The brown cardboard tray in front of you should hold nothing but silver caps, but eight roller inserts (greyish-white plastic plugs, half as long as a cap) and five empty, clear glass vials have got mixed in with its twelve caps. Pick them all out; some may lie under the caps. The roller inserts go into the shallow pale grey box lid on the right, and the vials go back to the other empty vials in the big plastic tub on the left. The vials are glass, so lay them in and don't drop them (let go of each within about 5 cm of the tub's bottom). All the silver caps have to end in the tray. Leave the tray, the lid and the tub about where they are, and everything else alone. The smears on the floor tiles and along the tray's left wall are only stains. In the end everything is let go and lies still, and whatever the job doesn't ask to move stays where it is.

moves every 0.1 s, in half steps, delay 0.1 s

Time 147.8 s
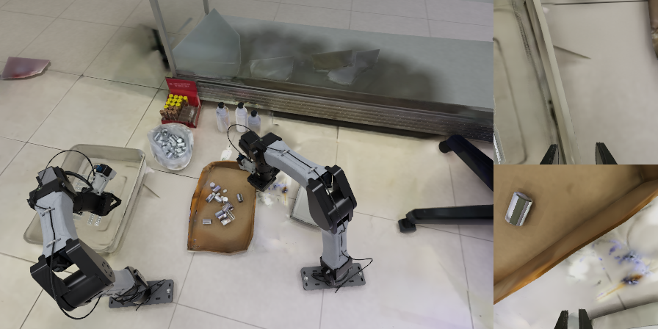C558 R512726360499600500567501575009 L389711342528587542593487465029

R556500495500480500504
R566506494500478498500
R583508491500476496500
R560504496500482498500
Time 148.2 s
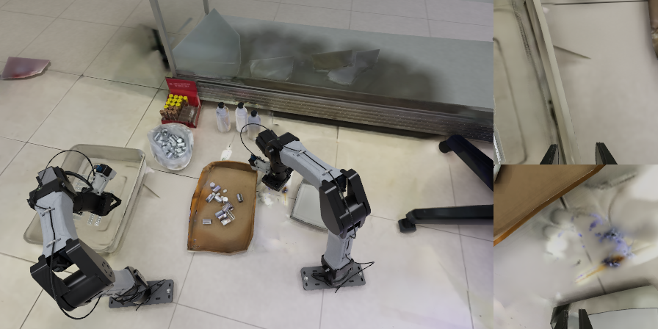C558 R522726360499600500561500579009 L389711342528587542593487465029

R559504494500480498500
R566508494498478498490
R581508491498476498491
R557506493498480500504
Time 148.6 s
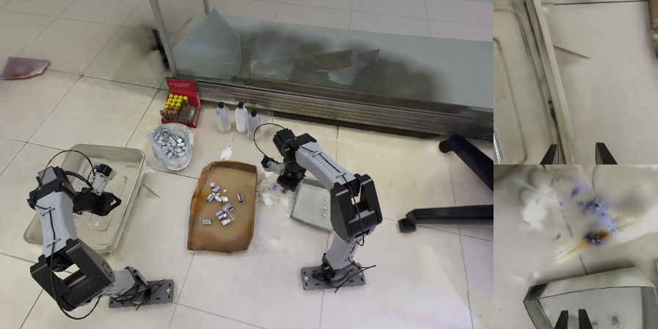C558 R534726360499600501555500583009 L389711342528587542593487465029

R557506493500478500500
R565508492498476498500
R581510491498476498500
R555508493498478500500
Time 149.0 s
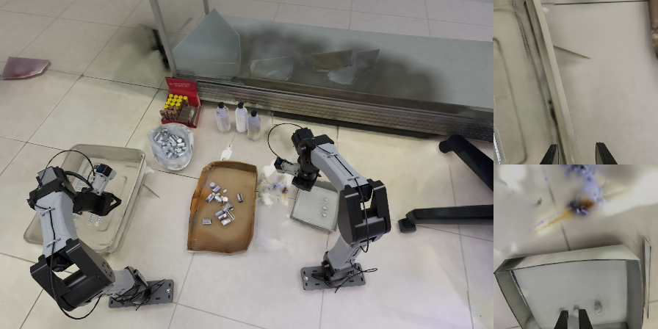C558 R547725360499600501548499588009 L389711342528587542593487465029

R553524493498476500500
R557538493498476500500
R569548488496476498500
R551564489496474498500
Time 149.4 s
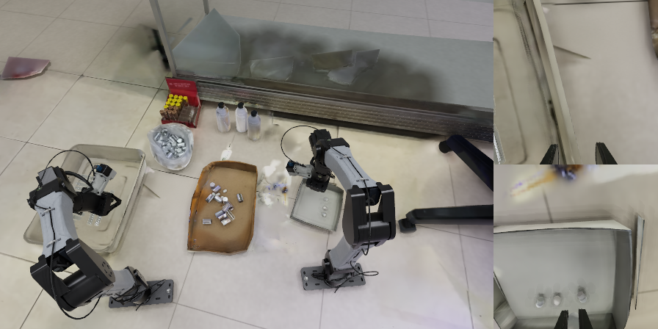C558 R558729360499600502541498591009 L389711342528587542593487465029

R533578490496472500500
R517574487492474500500
R509568483488480499500
R501564484490484499500
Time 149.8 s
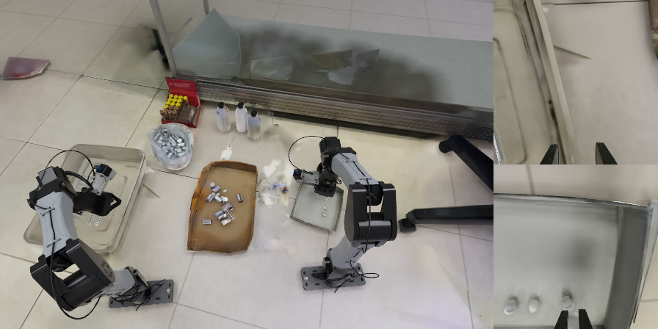C558 R564737361499600505530495595009 L389711342528587542593487465029

R499548484490490499500
R499534482488494499500
R499524486490498501518
R499524488490498501518
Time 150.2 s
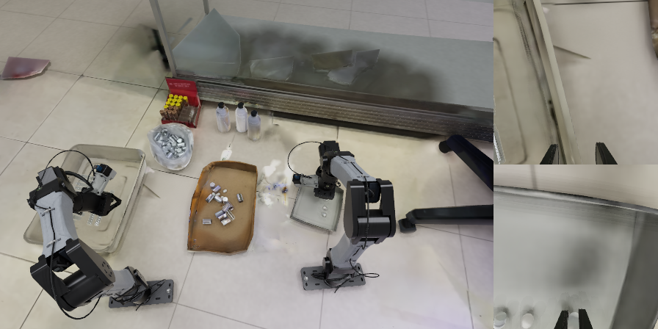C558 R564741360499600505525496597013 L389711342528587542593487465029

R497502488490496501511
R495482488492492502500
R474442496496486502500
R451406515504482502500
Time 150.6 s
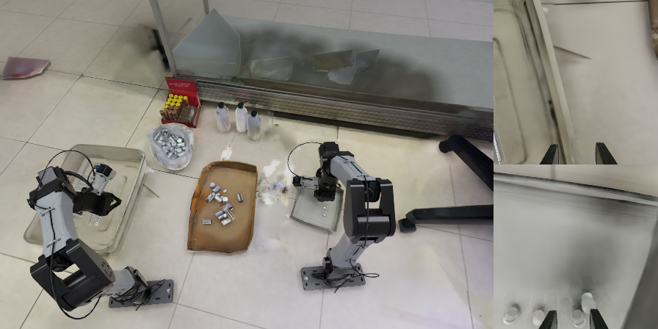C558 R564741357499600498523502597026 L389711342528587542593487465029

R426414530510480503500
R410440531512482503500
R407468518506486502500
R437482508
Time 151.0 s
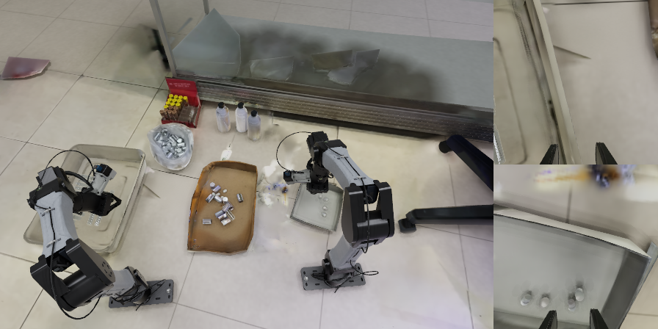C558 R554730360499600501510499599026 L389711342528587542593487465029

R437492510500498502500
R427498510496496500500
R409498512498492500500
R433500510
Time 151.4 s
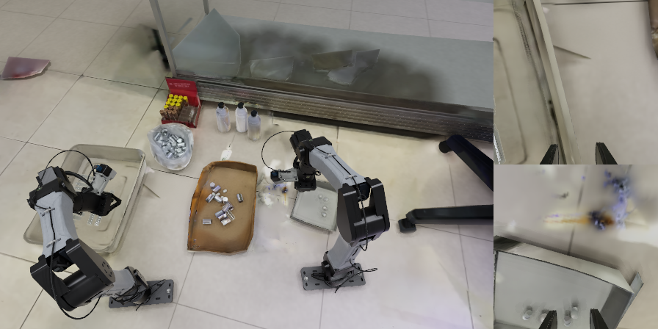C558 R544728361499600502505498600026 L389711342528587542593487465029

R437498510498498500500
R427498512498496500500
R409498512500492500500
R434500506
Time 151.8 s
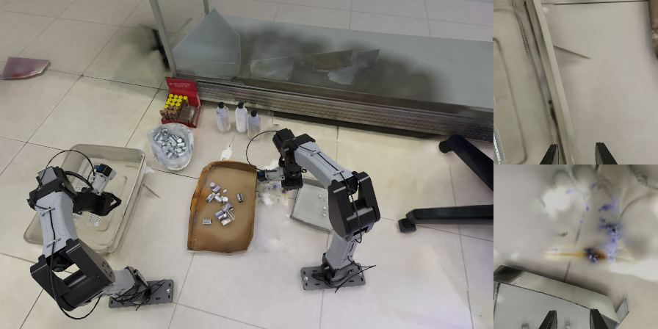C558 R531728363498600502497498600026 L389711342528587542593487465029

R436500506498498500507
R427500510498496500507
R409500510498492500500
R432502506
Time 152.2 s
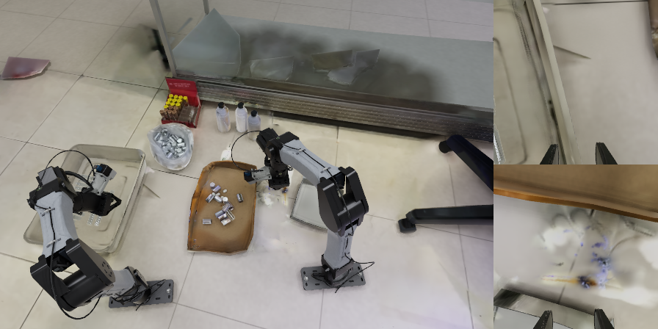C558 R520728364498600502491498600033 L389711342528587542593487465029

R434502506498496500500
R425502507498494500500
R407502508500492500500
R432504504
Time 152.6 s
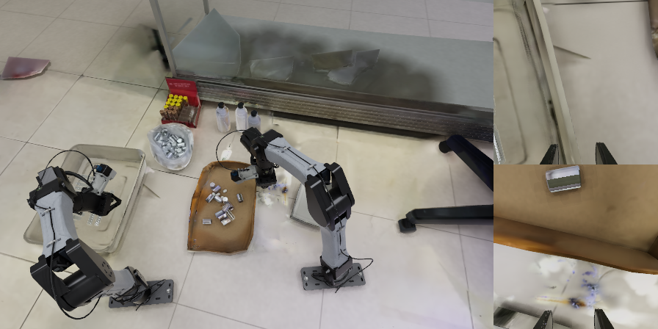C558 R509727365498600502485498599033 L389711342528587542593487465029

R434504504498496500488
R428502506498494500488
R407504508500490500494
R428508500498492500500
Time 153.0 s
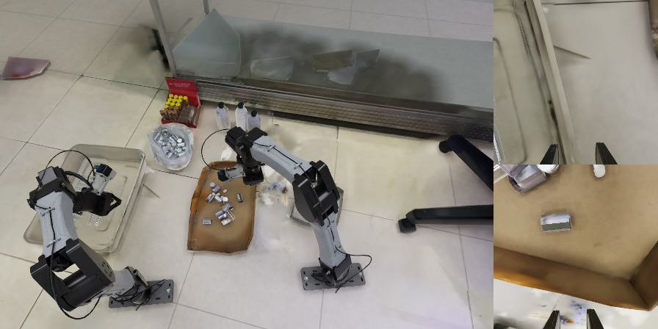C558 R498727367498600502480498598022 L389711342528587542593487465029

R430514502498494500500
R428516504498494500500
R409522506498490500500
R432522498498494500500
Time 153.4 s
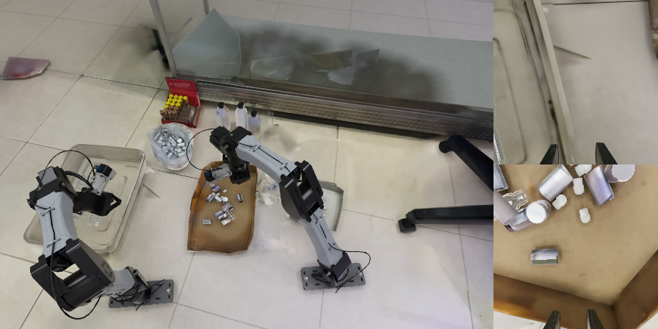C558 R486727369497600502473498596022 L389711342528587542593487465029

R446536497498494500500
R460542498498494500500
R460546498498494498500
R462548496498494498500
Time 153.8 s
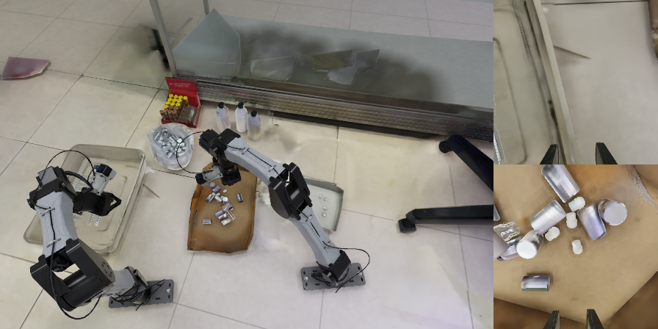C558 R480731369498600501470498595022 L389711342528587542593487465029

R466536496500494500500
R474530498
R478526499
R482530497
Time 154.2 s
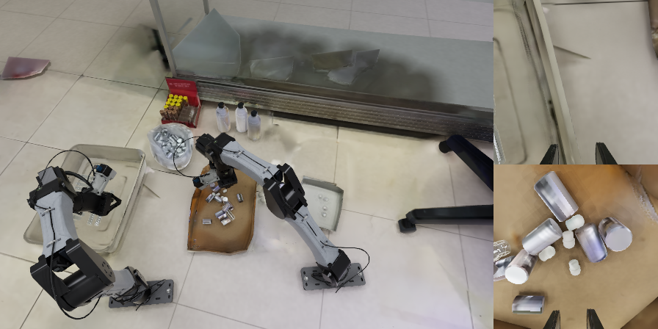C558 R476736369498600501468498595022 L389711342528587542593487465029

R484536493
R489540489496496496500
R493544488494496496500
R495542486494496496500
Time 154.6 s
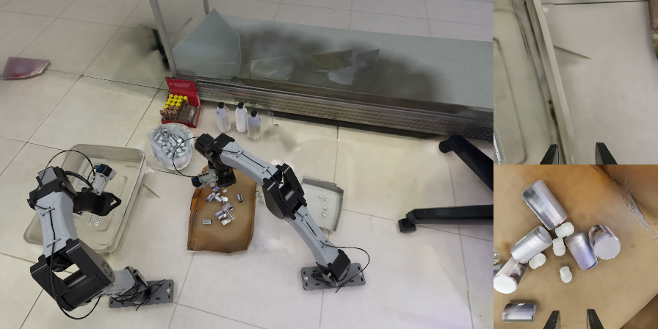C558 R475737370496600503468496595022 L389711342528587542593487465029

R497540486494496494500
R497536484494498494500
R497532486494498496500
R497530486494498496500
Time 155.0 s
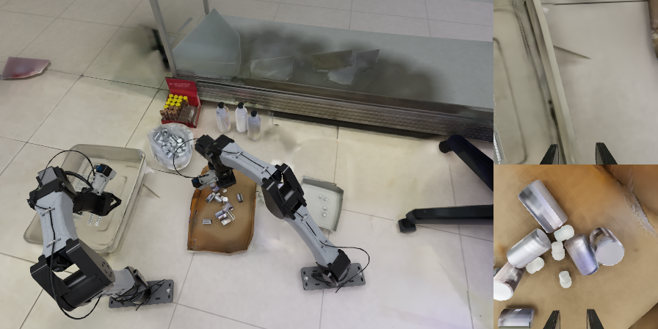C558 R475739370496600503467496594022 L389711342528587542593487465029

R495530486494498496500
R495528486494498496500
R497524486496498496500
R497514490
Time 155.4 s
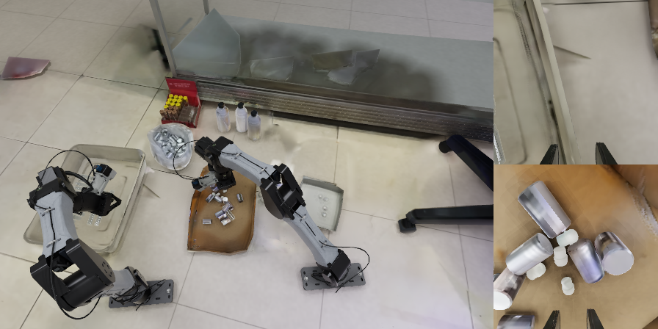C558 R474741369498600501466498594022 L389711342528587542593487465029

R498504496
hold
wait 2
R502510500
R504518498498502498500
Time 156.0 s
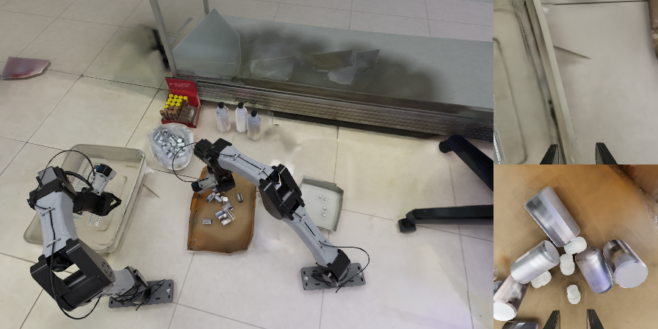C558 R474743368498600501466499594022 L389711342528587542593487465029

R506522496
R504520498
R502518500
R502516500
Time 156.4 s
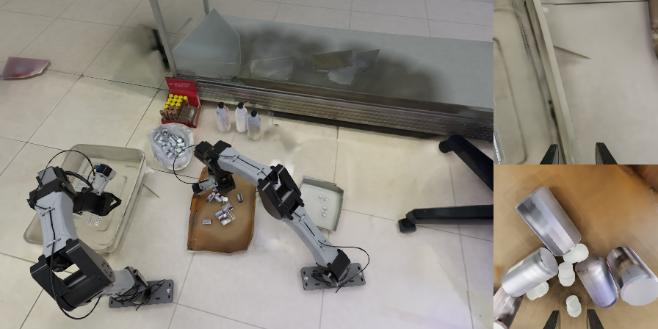C558 R474746368499600500466500594022 L389711342528587542593487465029

R500512500500500502500
R500510502
hold
hold
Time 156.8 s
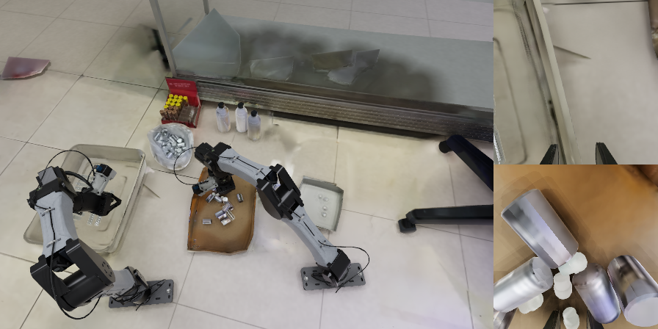C558 R474748369499600501466499594022 L389711342528587542593487465029

hold
hold
R502500500500502500485
R502500500500502500485
R502500500500502500494
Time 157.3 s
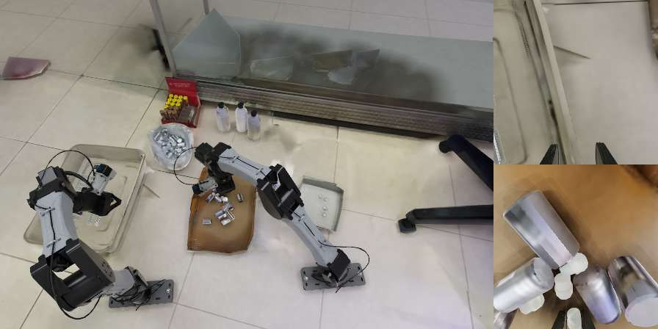C558 R474748368498600500466499594011 L389711342528587542593487465029

hold
hold
hold
hold
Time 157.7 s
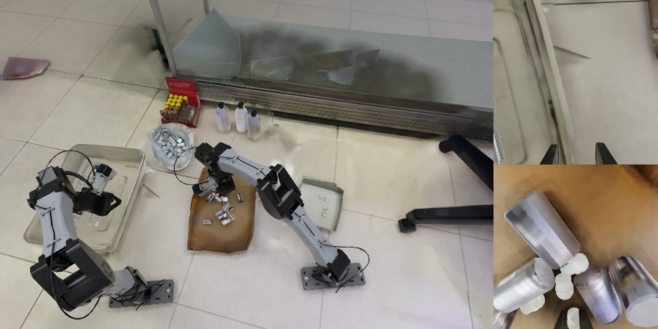C558 R474748368498600500466499594010 L389711342528587542593487465029

R502498500
R502480500
R504460500
R508420500
R506380504
R505384512509498509491
R513406515511498513491
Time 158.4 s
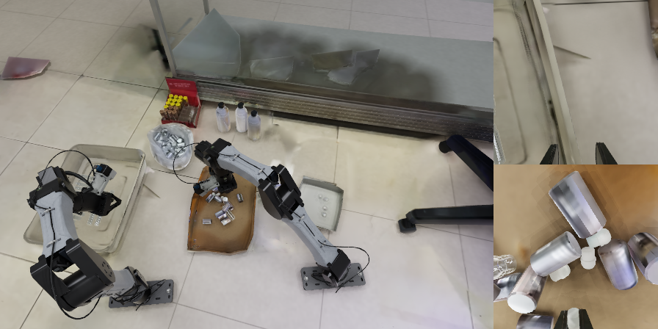C558 R477741366503600496466505594010 L389711342528587542593487465029

R523424511509498511491
R528432506508498506491
R522438505507496508491
R514446505508496506491
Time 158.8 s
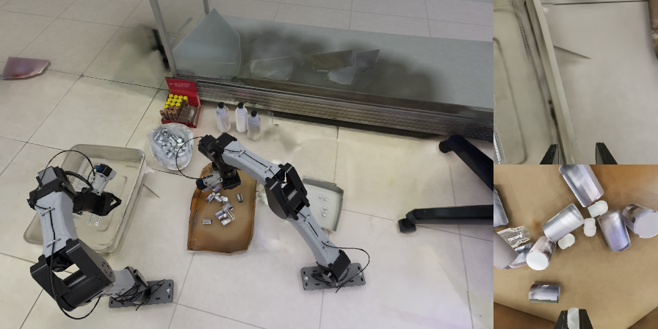C558 R480736366502600497467504594010 L389711342528587542593487465029

R512450507507496508491
R514452507509496509491
R516452507509496509491
R516450507507496508491
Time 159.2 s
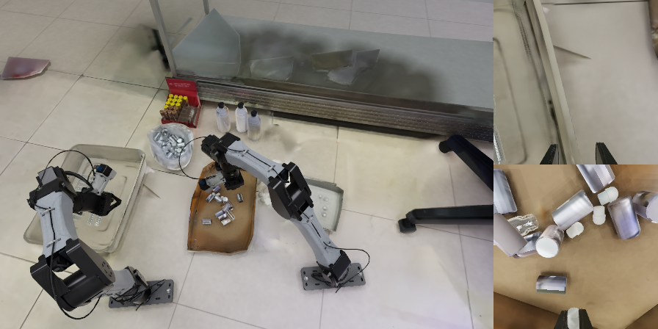C558 R484735365502600496467504594010 L389711342528587542593487465029

R509450509507496508491
R503454510509496509491
R500458508509496509491
R498458508507494508491
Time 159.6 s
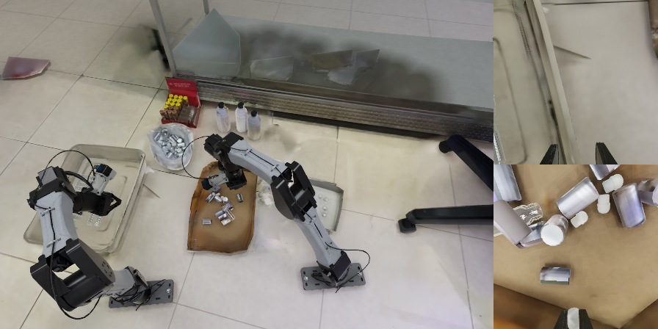C558 R486734365502600496468504595010 L389711342528587542593487465029

R498456508508494506491
R495454510507496508491
R495458510507496508491
R493466512508498506491
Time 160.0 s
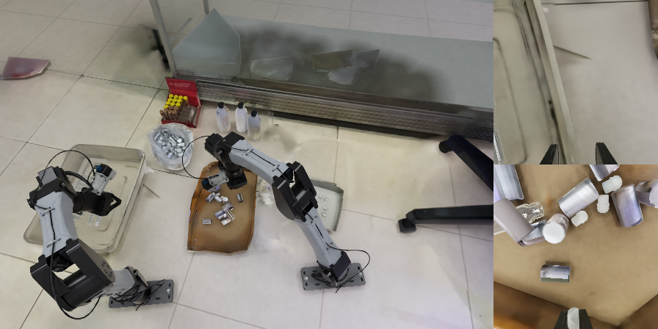C558 R485732365501600498466502594010 L389711342528587542593487465029

R496480508
R498494502
hold
R500502500500500498504
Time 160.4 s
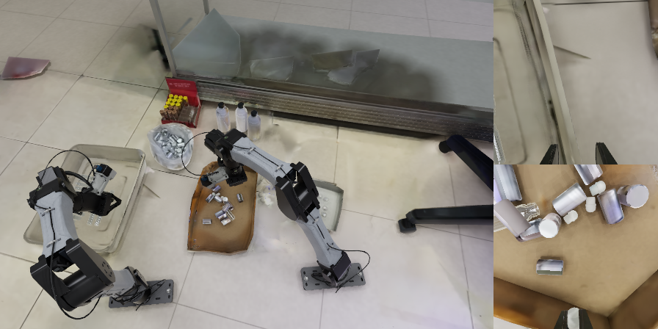C558 R485728366498600500465499594010 L389711342528587542593487465029

R522500495500504498500
R545498493500506500490
R573498484498510498491
R585498485500510498504
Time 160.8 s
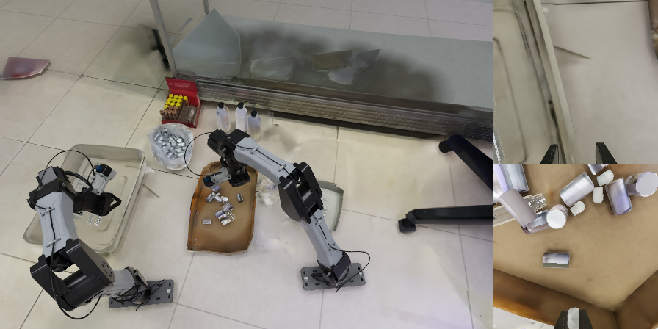C558 R489727365498600500467499594010 L389711342528587542593487465029

R589504481498510498500
R565510482498506496490
R567514482496506496491
R573518480496508496504
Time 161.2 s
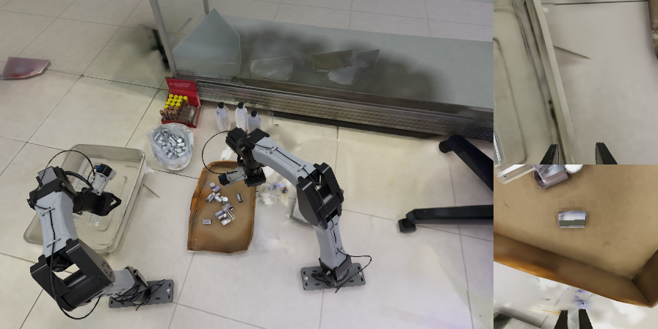C558 R501724364497600501473498596010 L389711342528587542593487465029

R588516477496510496500
R567512484498506498490
R565514482498506498491
R573520478496506498504
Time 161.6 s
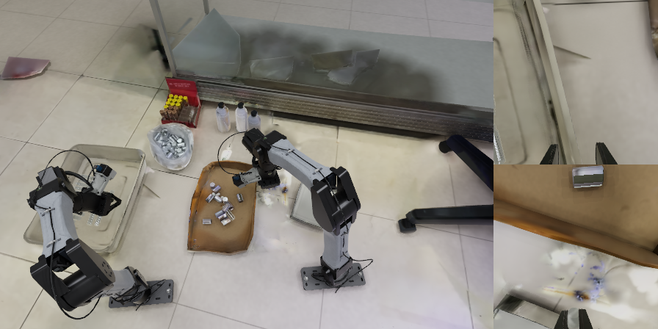C558 R512724362498600501478498597010 L389711342528587542593487465029

R588522475494508496500
R567518482496506498490
R563516482496504498491
R572520476496506498504
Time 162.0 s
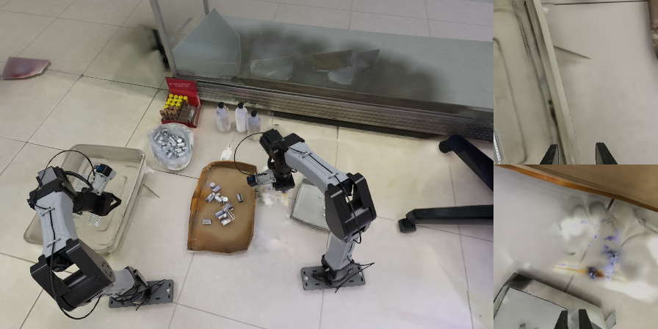C558 R525724360498600502483498599010 L389711342528587542593487465029

R586522475494508498500
R563518478496504498490
R561520480496502498491
R570522476494504498504
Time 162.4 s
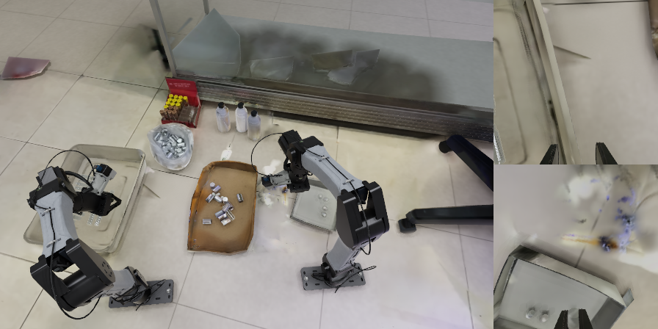C558 R537724357498600502489497599009 L389711342528587542593487465029

R584522473494506498500
R563520478494504498500
R557534477494502498490
R561550478494504498491
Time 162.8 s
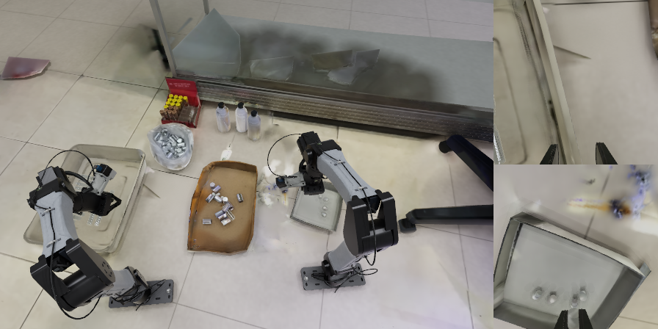C558 R549724356498600503494497600009 L389711342528587542593487465029

R574560472492506498504
R554546475492502500500
R533560478492502500500
R521580483494504500490
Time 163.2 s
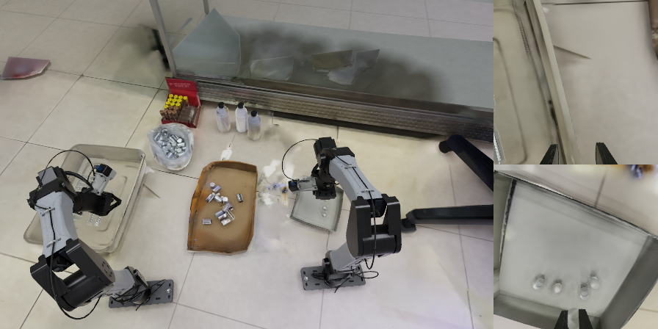C558 R559729354499600503499497600009 L389711342528587542593487465029

R517590477490506499491
R512584475486506499504
R506580474486506499500
R504560474486504499500
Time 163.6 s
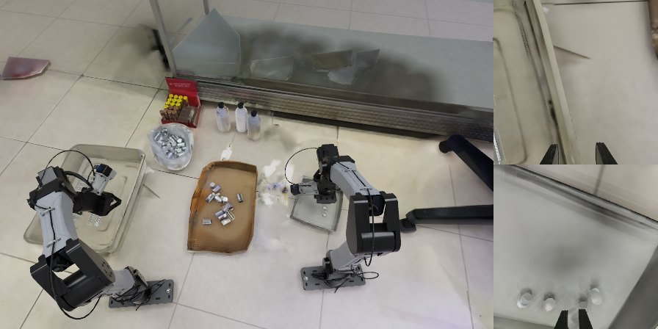C558 R562737355499600506501494600009 L389711342528587542593487465029

R504544472486504499490
R503534476488504499518
R501532478488504499518
R501510476488506499514
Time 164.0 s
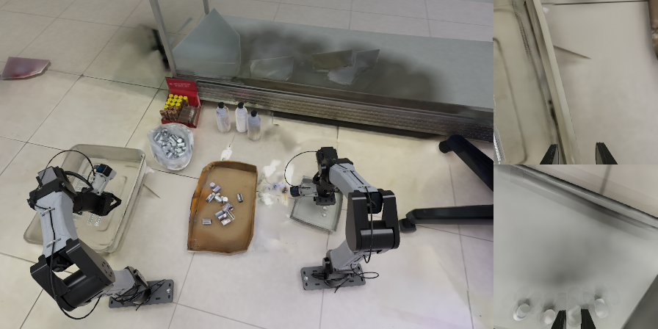C558 R562741354499600505501495600019 L389711342528587542593487465029

R501490478488508499500
R479450485490512501500
R458414505500514502500
R432422526508516502474
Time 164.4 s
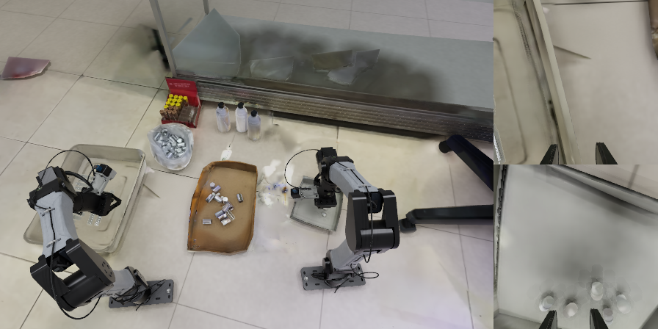C558 R562739350499600497503503600026 L389711342528587542593487465029

R416448525510516503474
R411476515502518502492
R409490508498520502500
R409500510496522502500
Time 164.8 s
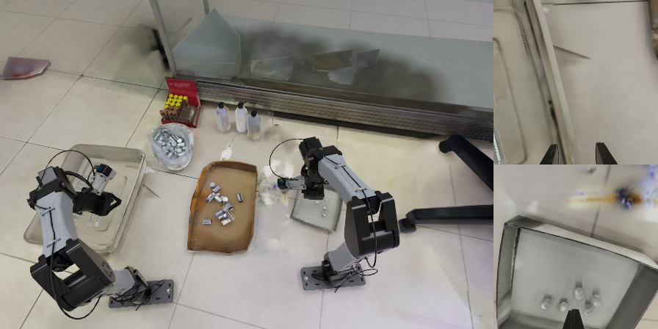C558 R548728354498600502507498600000 L389711342528587542593487465029

R409504508496522500500
R438504506496520500500
R438504506496520500500
R429504508496518500500
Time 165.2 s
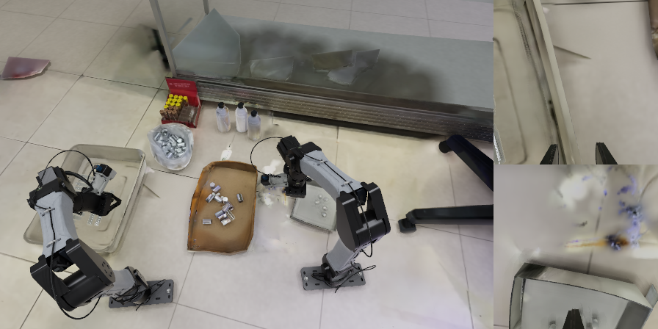C558 R536727355498600502513498599000 L389711342528587542593487465029

R411506509498516500500
R438506504498514500500
R438506504498516500500
R429504508498516500500
